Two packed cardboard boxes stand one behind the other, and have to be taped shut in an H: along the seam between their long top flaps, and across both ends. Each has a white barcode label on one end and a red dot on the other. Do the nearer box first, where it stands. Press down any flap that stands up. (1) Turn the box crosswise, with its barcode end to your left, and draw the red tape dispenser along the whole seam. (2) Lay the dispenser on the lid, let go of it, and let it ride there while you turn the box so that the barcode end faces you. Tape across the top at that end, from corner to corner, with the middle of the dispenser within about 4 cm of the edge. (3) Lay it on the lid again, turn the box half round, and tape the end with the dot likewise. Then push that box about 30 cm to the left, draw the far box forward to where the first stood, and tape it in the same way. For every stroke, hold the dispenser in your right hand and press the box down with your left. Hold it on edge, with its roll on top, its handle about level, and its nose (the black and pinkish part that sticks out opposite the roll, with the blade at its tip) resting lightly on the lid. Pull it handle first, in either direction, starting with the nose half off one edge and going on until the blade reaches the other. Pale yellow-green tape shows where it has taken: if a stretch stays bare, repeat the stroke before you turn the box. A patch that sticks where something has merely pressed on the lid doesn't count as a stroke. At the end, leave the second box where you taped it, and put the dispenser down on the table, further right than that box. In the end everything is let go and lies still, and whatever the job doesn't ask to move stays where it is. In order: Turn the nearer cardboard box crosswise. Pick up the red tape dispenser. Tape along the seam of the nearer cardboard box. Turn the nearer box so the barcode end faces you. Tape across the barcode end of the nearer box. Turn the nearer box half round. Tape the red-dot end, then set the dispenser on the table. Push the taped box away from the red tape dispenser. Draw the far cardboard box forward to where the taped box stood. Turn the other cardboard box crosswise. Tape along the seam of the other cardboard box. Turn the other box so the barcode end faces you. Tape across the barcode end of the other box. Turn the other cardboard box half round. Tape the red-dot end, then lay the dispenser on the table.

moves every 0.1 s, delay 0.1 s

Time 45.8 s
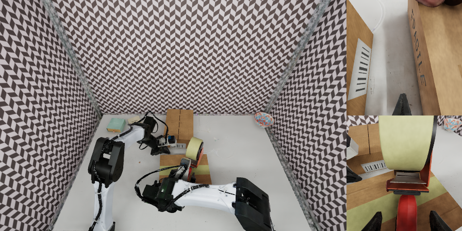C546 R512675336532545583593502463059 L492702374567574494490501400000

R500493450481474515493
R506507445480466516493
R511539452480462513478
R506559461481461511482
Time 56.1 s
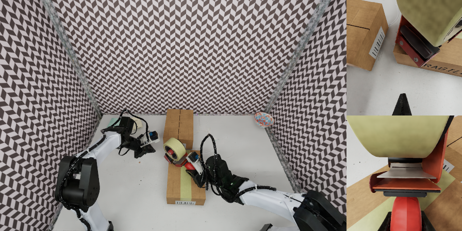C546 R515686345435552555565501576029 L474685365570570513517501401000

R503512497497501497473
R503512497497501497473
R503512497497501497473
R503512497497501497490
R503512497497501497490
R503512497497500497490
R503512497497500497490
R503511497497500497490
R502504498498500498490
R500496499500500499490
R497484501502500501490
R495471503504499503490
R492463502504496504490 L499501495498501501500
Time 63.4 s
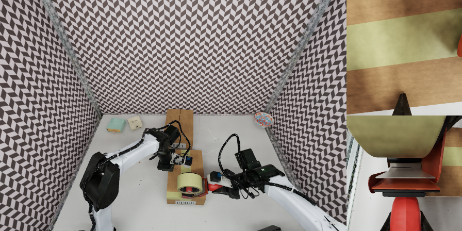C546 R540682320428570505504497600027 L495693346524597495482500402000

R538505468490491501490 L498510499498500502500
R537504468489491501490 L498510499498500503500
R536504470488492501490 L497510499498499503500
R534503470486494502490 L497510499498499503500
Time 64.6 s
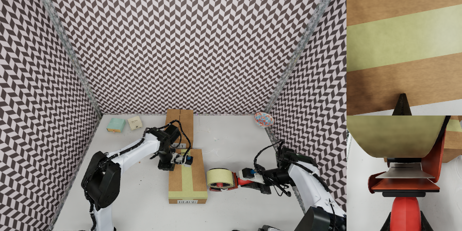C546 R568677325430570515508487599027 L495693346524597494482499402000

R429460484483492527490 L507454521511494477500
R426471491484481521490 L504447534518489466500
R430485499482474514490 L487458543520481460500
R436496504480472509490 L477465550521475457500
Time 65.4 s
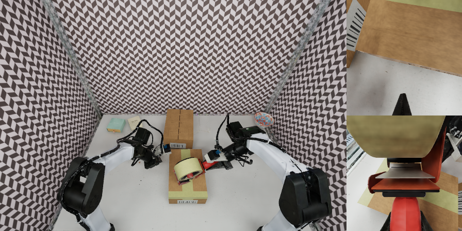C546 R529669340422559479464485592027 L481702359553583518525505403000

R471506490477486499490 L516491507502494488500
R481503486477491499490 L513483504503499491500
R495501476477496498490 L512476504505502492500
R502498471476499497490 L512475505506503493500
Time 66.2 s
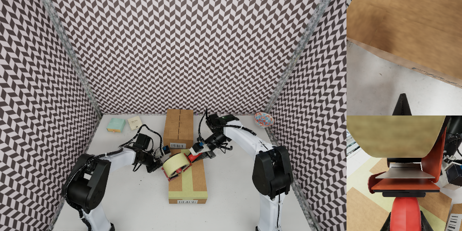C546 R517672349426559468449482584027 L483708359556580520535499406000

R505498468476500497490 L510476505505502494500
R505498471478500497490 L509477505505502495500
R505498474480500497490 L507480505505501497500
R506497478484500497490 L505486505504501498500
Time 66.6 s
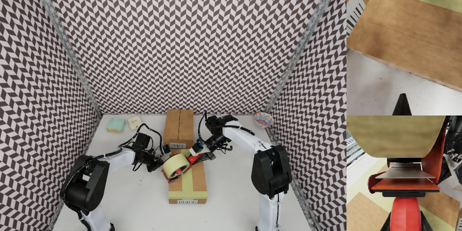C546 R517672346426556463449489585027 L484705359560578520533499406000

R506496482487500497490 L502494503
R505496485490500497490
R505497489493500497490 L499502501
R504499492495500497490 L499502501
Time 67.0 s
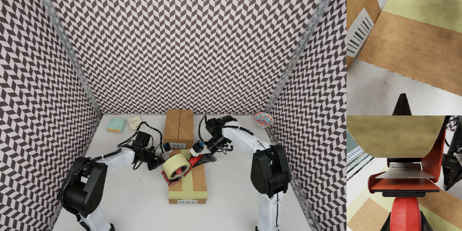C546 R517672342426553458449497586027 L486702360561576522532501405000

R503500495497500498490 L499502501
R502500498 L499502501
L499502501
L499502500
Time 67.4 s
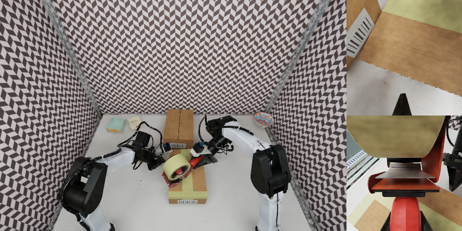C546 R518671341427552456449502586027 L486702360561576522532501405000

L499502500
L499502500
L499502500
R501507503502501500490 L499502500
R501513505 L499502500
R502522506503502500490 L499502500
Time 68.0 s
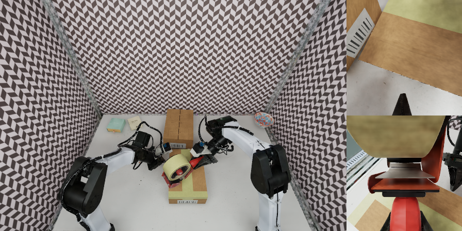C546 R518672340427552455449502586027 L486701360561576522532501405000

R501527507504502500490 L499502500
R500529506503501500490 L499502500
R500527507503501500490 L499502500
R499524507 L499502500
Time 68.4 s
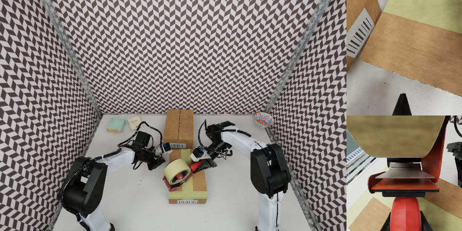C546 R518679339427552455449503586027 L486701360561576522532501405000

R500524506502501499490 L499502500
R501519505 L499502500
R501515504501501499490
R501510504500501499532
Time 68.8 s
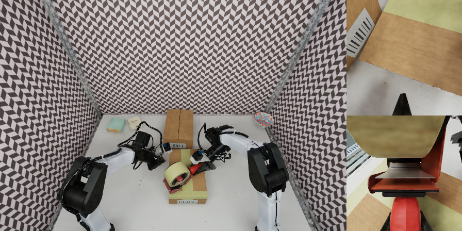C546 R518685339427552456449502586027 L486701360561576522532502405000

R501507504500501499532
R502506502500500498529
R508513501502498493500
R514511503502498490500
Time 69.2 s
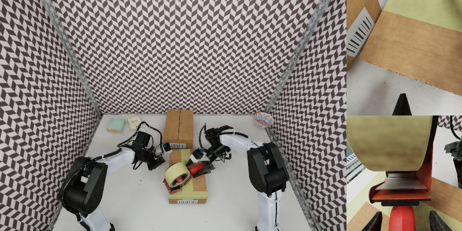C546 R516682339422545455451502587059 L485702361561576522533501405000

R518506505503497489500
R522496512507500490500
R525488519511503490500
R533480515518512490500
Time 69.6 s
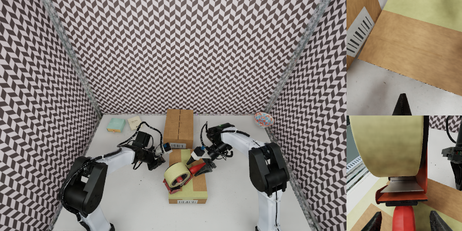C546 R519677341421543457454505589059 L485702360561576522533501405000

R539471511525519489500
R546483497528526487483
R549502493527532485483
R548538494518536482471
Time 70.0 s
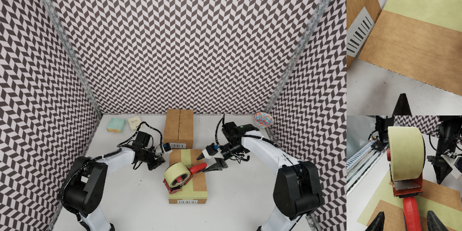C546 R528664335414547478470489595048 L485702360561576522533501405000

R546559503512539481480
R539570516504543482473
R534572525500546484483
R521566527495545486485
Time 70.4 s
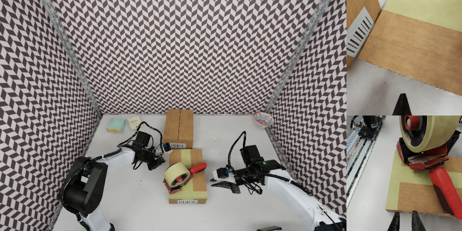C546 R538678322416554503499492600010 L485702360561576522533501405000

R512559526493543489494
R505544521496531490500
R503533517500522490500
R506517525506517490500
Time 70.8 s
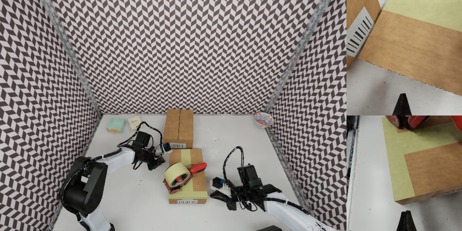C546 R538696317421561512523511597000 L485702360561576522533501405000

R508510528510514490500
R511506531512513490500
R512507530512511490500
R512507528512510490500
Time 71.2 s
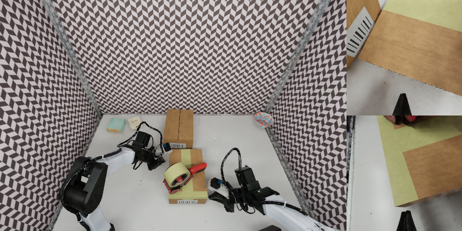C546 R537698316422561513527514595000 L485702360561576522533501405000

R512508527512510490500
R512508526511510491500
R511507523509509491500
R509505520508507492500
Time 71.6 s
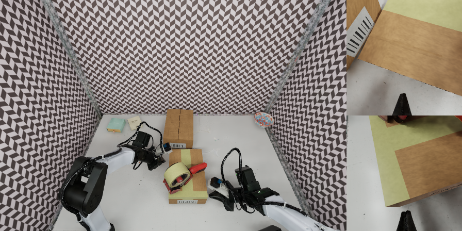C546 R538699319424563518530509595000 L485702360561576522533501405000

R508504516506506494500
R506503511504504495500
R505502507503503496500
R504502503501502497500
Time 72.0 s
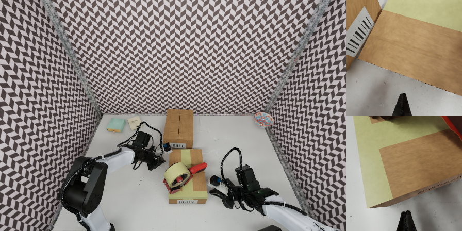C546 R539699322428565525535503594000 L485702360561576522533501405000

R502501501
hold
hold
hold
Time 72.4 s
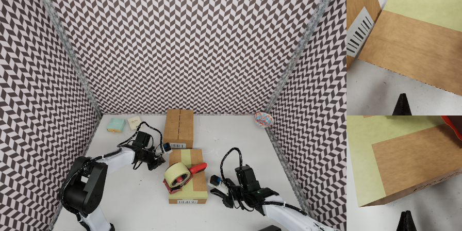C546 R540700323430566527536501593000 L485702360561576522533501405000

hold
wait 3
R497499501500501501500 L500502499498499503500
R494498504 L501504497496498506500
R489497506501504501500 L506504497495498510500
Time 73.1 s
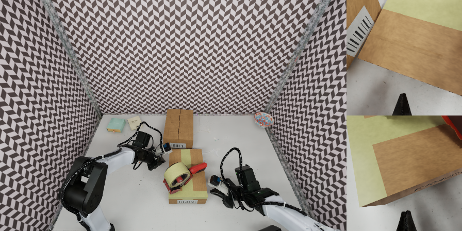C546 R540700323430566526536502593000 L485702360560577522533501406000

R486497509501505501500 L513503496494499512500
R482497509502509501500 L516501499495501512500
R480497509502513502500 L515501502495502511500
R476496505503516503500 L511502507496503509500
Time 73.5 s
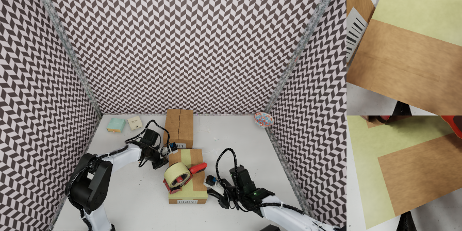C546 R535700323431567527538503592000 L490702361552583518531501405000

R471492501504517506500 L514501510496506506500
R466489500505517508500 L518500510497508504500
R463487502505517509500 L521499510497509504500
R462487505505518509500 L522498507498510503500
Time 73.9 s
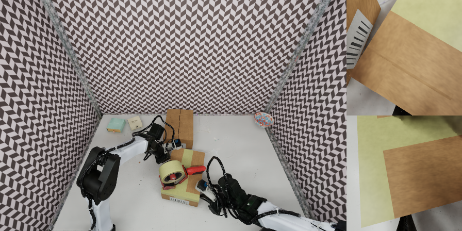C546 R526701318434568533547502588000 L492703367546588515530501405000

R461487508505518510500 L523499505497511504500
R460485512506518510500 L524500503497511504500
R457480516507517511500 L524502501496510504500
R455475519508517512500 L527503497496510504500
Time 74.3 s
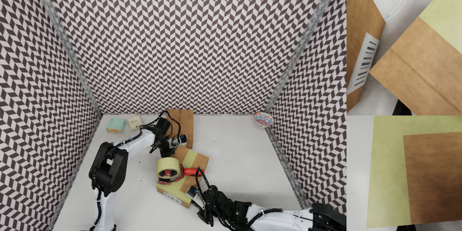C546 R517706313439570538554502584000 L498702373543589512523502403000

R454473521508517513500 L528503494496510504500
R457474522508517512500 L531504489496510505500
R459476522508517512500 L533505485495510505500
R462477522508517511500 L534506479495510506500
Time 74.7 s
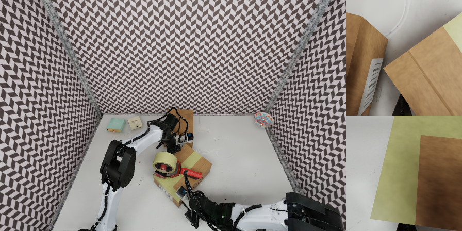C546 R506705314442568545562501578000 L506701377541590511517504402000

R465479523508517511500 L534507475494510506500
R468481523507516510500 L532508470494509506500
R470482523507516509500 L531509469494509505500
R477484520507513508500 L521510471493508505500
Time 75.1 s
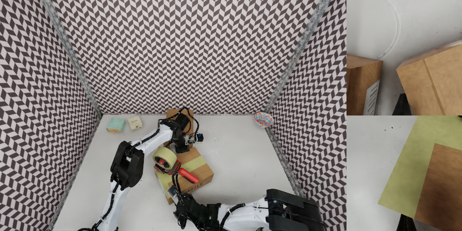C546 R497704315444566551569502573000 L517699376540591510509507401000

R485485518506512506500 L514511475492507504500
R497488507506510504500 L503511488493504503500
R504491497506508503500 L496510500493503502500
R519491491506506498500 L484505510495499499500
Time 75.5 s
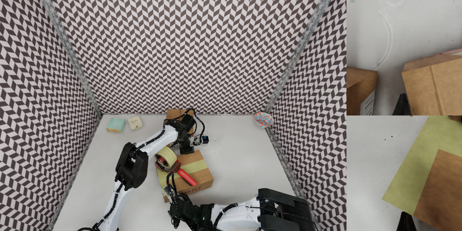C546 R493703316446563556573502568000 L521700374538592507505506400000

R534493485506502493500 L473499519497494496500
R561491487506497486500 L446489522499485494500
R580490490506493481500 L428479524501478491500
R587484494506486479500 L415465519504471489500
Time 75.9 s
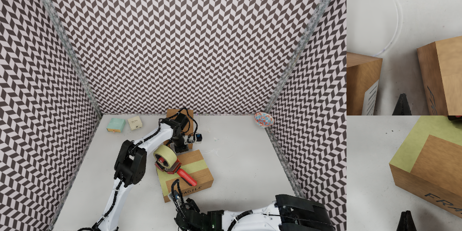C546 R502699309447564556571497570000 L510705378537593505513501401000

R586482495506479478500 L415451521509467486500
R573478508507473481500 L415453513511462486500
R562479516507469484500 L415462504510458487500
R550483531508469485500 L421475483508454489500
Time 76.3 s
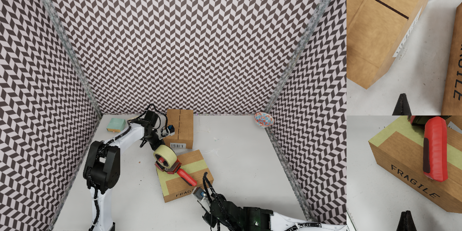C546 R526685312444563554561487578000 L479697381538590523548501413000

R538481539509468488500 L427482469507451490500
R529479552508467491500 L443488448508450493500
R524479562507467493500 L456492436509450496500
R520488569503467493500 L475496425511453498500
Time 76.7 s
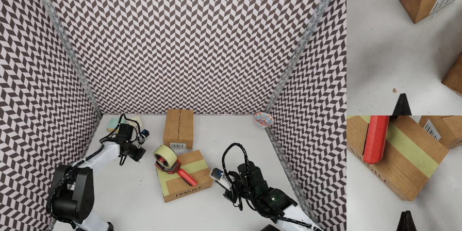C546 R546680330447569549549478584000 L455696365528587540583498445000

R518494571501467494500 L487499421512455499500
R511500571498467496500 L502499425514460499500
R507503569495468498500 L506499430516463498500
R492511562491468500500 L513498441517469495500
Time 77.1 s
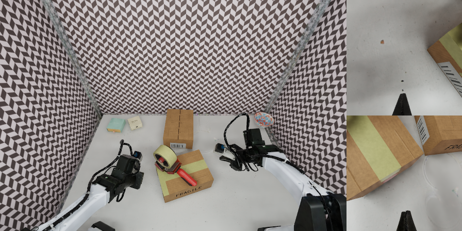C546 R553681358443576531526481595000 L457696337515582556596501473000

R482519553487469501500 L516499447517473494500
R462529534485470503500 L528499454517480492500
R446534520484471504500 L539497458519487490500
R428537496485473505500 L558497464520498490500
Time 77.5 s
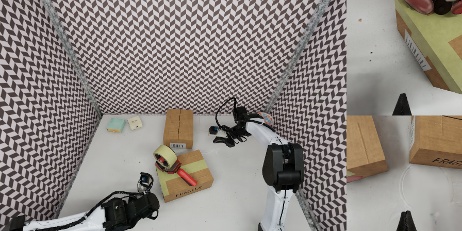C546 R548687383438578509499487599000 L472698315516575565598498478000

R422537483485477505500 L578491470521508486500
R437530473487483504500 L579489488520514485500
R453522477490489504500 L573488503518517485500
R476514483493494503500 L544491515514512491500
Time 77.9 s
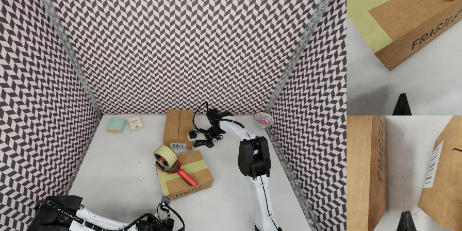C546 R523698381437576486474497597000 L493703302528565571593499464000

R492509491494498502500 L518498518510506497500
R500507496495500502500 L502499515508502501500
R501507497495500501500 L498498510506501501500
R501507497495500501500 L498497506505500501500
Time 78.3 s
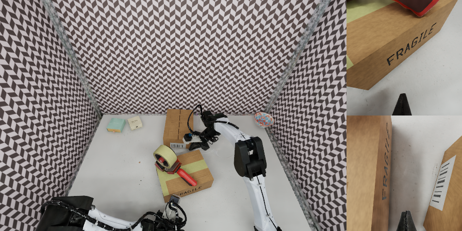C546 R519699378436575482471498596000 L502703306536559572590497457000

R501508497495500501500 L496498505504499501500
R501508496495500501500 L494498505504499501500
R502508496495500501500 L494498505504499501500
R502504497497500501500 L494498505503498501500
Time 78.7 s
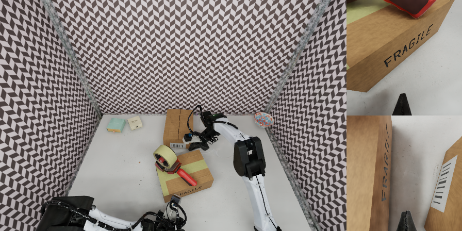C546 R519700378436574480471501596000 L502703306537558572590498455000

R502500499 L496497505503498500500
R501498500 L498496503
L499497502
L499498501
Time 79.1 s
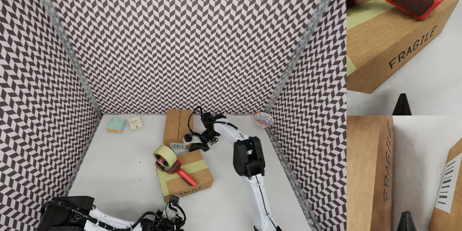C546 R519701378435573479471502596000 L501702307536557574590500457000

hold
hold
hold
hold
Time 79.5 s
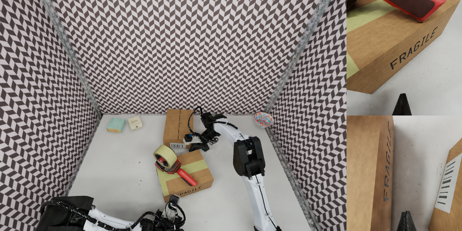C546 R519701378435573479471502596000 L501702307536556575590499457000

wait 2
R501499500 L501500501499501500500
R501498499 L502500503499502500500
R502496497 L500499508
R503494495 L499500511499504500500
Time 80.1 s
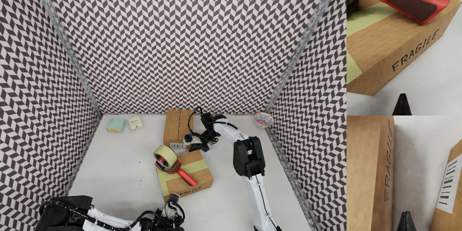C546 R519701377436573478471503596000 L500701309535555575591500458000

R503490494 L498501513499505500500
R503486495504500501500 L498502513498505500500
R503484496505501501500 L500502511498507500500
R504485495504502501500 L501501510497509500500
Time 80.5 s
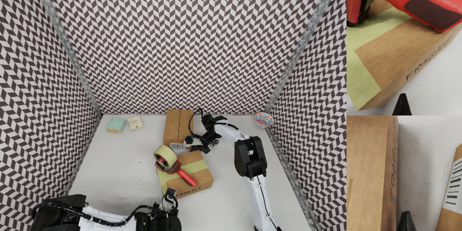C546 R520702375436573478471503596000 L497701315534555576591501458000

R510488492503504502500 L498502507497513501500
R515490489502507502500 L494502506497516501500
R521492482500509502500 L489502508498517502500
R523494479499511502500 L488501508498519502500
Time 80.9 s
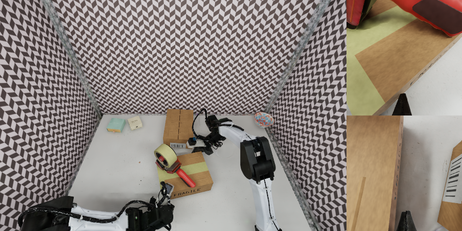C546 R524700372433573484474497597000 L493702318541557571587500450000

R522498476498512501500 L490500510499521502500
R521500473497512501500 L492499511499522501500
R518502471497512501500 L494497513500522500500
R515503469496512501500 L497495514501522499500
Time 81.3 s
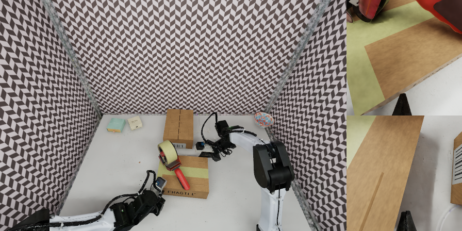C546 R532698364430571492485496599000 L485703324547560565580501441000

R511502468496512501500 L501493516501522498500
R509502469496512502500 L503492518502522498500
R506501469496513502500 L506491521502522497500
R505501470497513502500 L510486525503522497500
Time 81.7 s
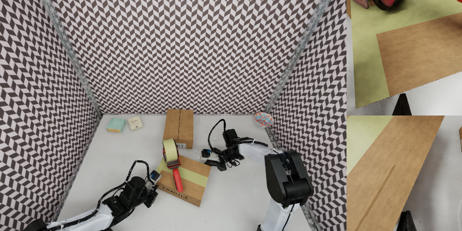C546 R537699354429570500497497600000 L478706331551564557574502433000

R502501471497513502500 L514481529504521495500
R500500473497514502500 L516480531505521495500
R496501473497514502500 L518482531504521495500
R493500472497514502500 L520484531503521495500
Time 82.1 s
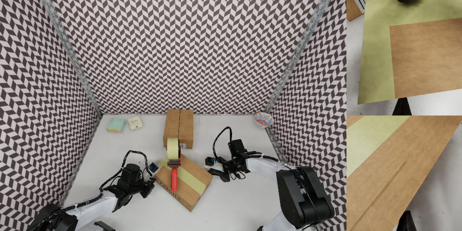C546 R539699344428569508510499600000 L475706339555567550566501425000

R490500473497514502500 L522484530503521495500
R489499475498515502500 L523485529502521495500
R487499478498515503500 L526486526502521495500
R486498480498516503500 L528488524501520495500
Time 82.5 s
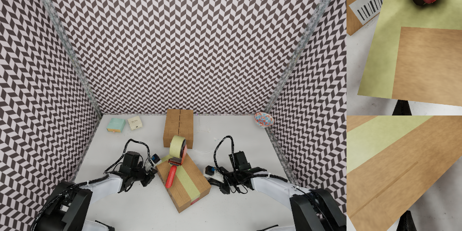C546 R537700332429568515521501598000 L476706350559569542557502418000

R484497483499516503500 L530489522500520494500
R482496485500516503500 L532490522499520494500
R481496486501513503500 L534490519499519493500
R482496488501511503500 L534490515499518493500
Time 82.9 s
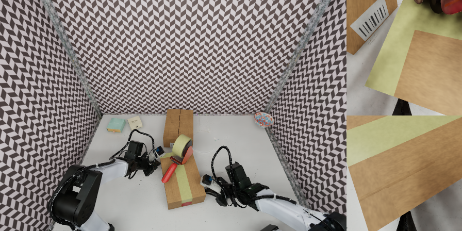C546 R532701322430568521531503595000 L480705360561570536547504412000

R489498492501508502500 L529491506499515493500
R495499495500504501500 L524492500498513492500
R511500498496508498500 L512493493497511492500
R524502498492512495500 L502492491495509492500
